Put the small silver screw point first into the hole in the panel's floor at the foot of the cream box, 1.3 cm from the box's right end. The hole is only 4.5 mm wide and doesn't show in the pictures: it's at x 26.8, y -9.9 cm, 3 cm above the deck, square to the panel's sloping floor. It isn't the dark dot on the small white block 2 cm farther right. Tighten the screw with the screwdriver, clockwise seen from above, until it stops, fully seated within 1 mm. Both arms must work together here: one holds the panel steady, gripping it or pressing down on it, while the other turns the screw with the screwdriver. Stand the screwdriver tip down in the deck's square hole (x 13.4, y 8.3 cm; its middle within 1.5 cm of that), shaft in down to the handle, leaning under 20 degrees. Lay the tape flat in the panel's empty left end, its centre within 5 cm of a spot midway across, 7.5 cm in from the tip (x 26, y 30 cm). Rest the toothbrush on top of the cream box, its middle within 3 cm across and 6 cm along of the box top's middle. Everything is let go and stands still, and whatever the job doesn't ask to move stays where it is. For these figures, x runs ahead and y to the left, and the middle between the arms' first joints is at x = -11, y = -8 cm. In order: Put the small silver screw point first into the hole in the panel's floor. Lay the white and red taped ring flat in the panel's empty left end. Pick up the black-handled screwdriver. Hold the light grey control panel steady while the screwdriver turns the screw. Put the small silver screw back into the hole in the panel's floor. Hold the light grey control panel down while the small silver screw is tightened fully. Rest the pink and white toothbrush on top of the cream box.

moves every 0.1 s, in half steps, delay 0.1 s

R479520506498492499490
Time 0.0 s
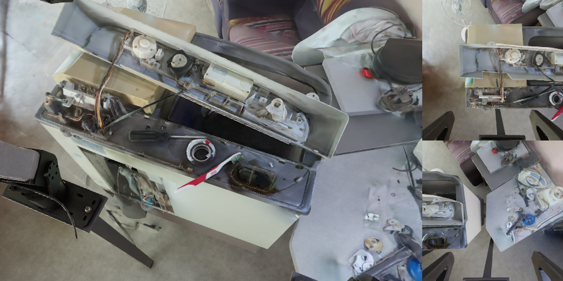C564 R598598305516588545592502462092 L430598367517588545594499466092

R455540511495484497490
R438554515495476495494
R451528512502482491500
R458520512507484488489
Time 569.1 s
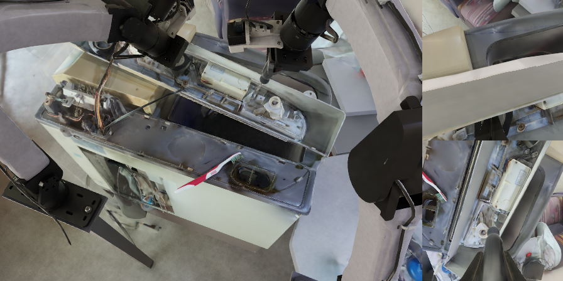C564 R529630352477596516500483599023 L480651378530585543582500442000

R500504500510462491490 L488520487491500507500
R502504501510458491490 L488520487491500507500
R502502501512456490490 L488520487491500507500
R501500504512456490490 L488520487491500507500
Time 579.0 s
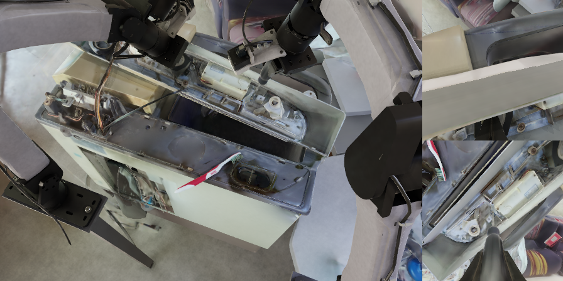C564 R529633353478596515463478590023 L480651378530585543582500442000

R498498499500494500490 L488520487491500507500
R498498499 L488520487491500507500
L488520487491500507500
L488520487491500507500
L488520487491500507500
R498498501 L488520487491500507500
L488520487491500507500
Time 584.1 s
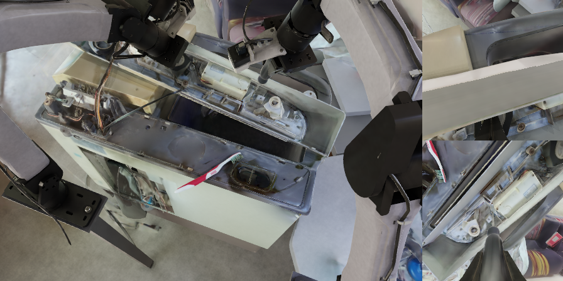C564 R529632354477596514463478590023 L480651378530585543582500442000

L488520487491500507500
L488520487491500507500
L488520487491500507500
L488520487491500507500
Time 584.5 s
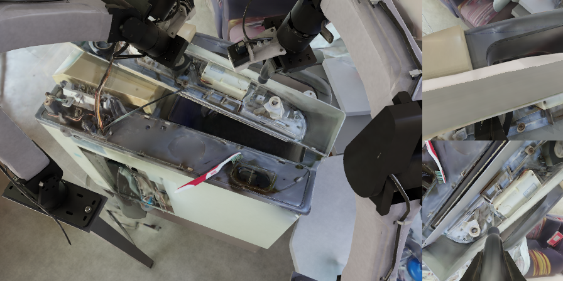C564 R529632353477596514465478591023 L480651378530585543582500442000

L488520487491500507500
L488520487491500507500
L488520487491500507500
L488520487491500507500
L488520487491500507500
L488520487491500507500
R500502500 L488520487491500507500
L488520487491498507500
R500504500 L488520487491500507500
R500504500 L488520487491500507500
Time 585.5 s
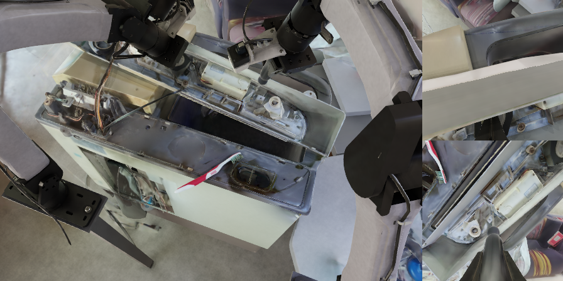C564 R529633353477596514465478591023 L480651378530585543582500442000

R501506502 L488520487491500507500
R501506502 L488520487491498507500
R501508502 L488520487491500507500
R501510502498500499490 L488520487491500507500
R501510502 L488520487491500507500
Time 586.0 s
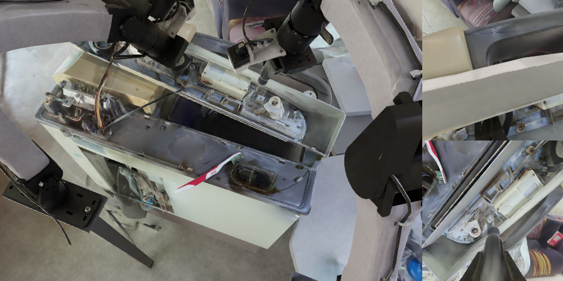C564 R529633353477596514465478591023 L480651378530585543582500442000

R501512502 L488520487491500507500
R501512502 L488520487491500507500
R501514502 L488520487491500507500
R501516502 L488520487491500507500
R501516502496500499490 L488520487491500507500
R501518502 L488520487491500507500
R501520502 L488520487491500507500
R501520502497490497490 L488520487491500507500
R501520502499480496490 L488520487491500507500
R501518502502472493490 L488520487491500507500
R501518502502466493490 L488520487491500507500
R501520502502466493490 L488520487491500507500
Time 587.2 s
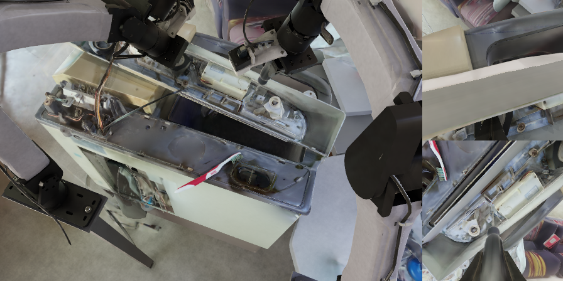C564 R529633353477596514458477588023 L480651378530585543582500442000

R501518502502466493490 L488520487491500507500
R499518502499486496490 L488520487491500507500
R499518504494506500490 L488520487491500507500
R499518504490522503490 L488520487491500507500
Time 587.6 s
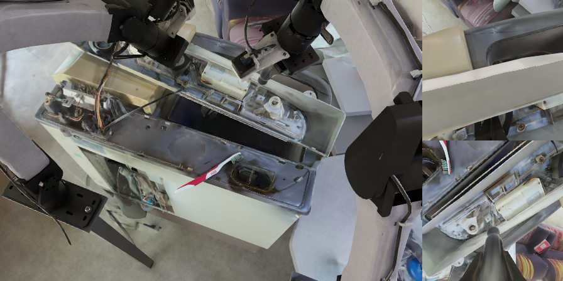C564 R529633353478596514449476583023 L480651378530585543582500442000

R501518504488532503490 L488520487491500507500
R499518504490526503490 L488520487491500507500
R501518502490518503490 L488520487491500507500
R501518502492510500490 L488520487491500507500
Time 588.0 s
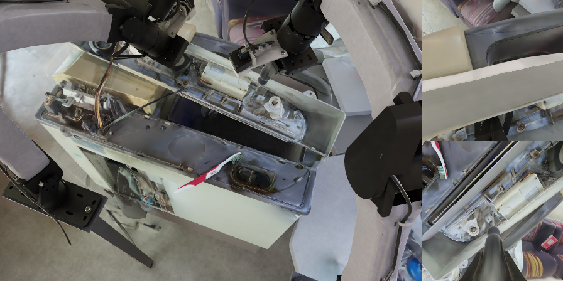C564 R529633353477596514458477588023 L480651378530585543582500442000

R501518502494506500490 L488520487491500507500
R501518502494504500490 L488520487491500507500
R501518502494504500490 L488520487491500507500
R500518500494502500490 L488520487491500507500
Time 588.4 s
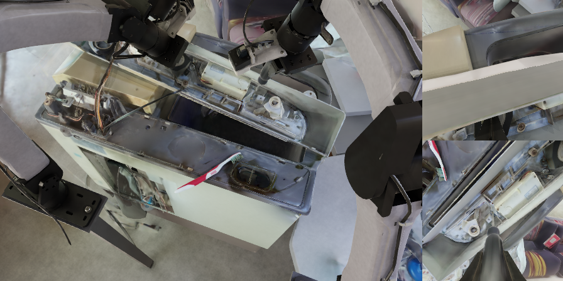C564 R529633353477596515460477589023 L480651378530585543582500442000

R500518500 L488520487491500507500
R500518500 L488520487491500507500
R500518500 L488520487491500507500
R500516500 L488520487491500507500
R500516500 L488520487491500507500
R500516500 L488520487491500507500
R500516500 L488520487491500507500
R500516500 L488520487491500507500
R500516500 L488520487491500507500
R500516500492510500490 L488520487491500507500
R500516500490522503490 L488520487491500507500
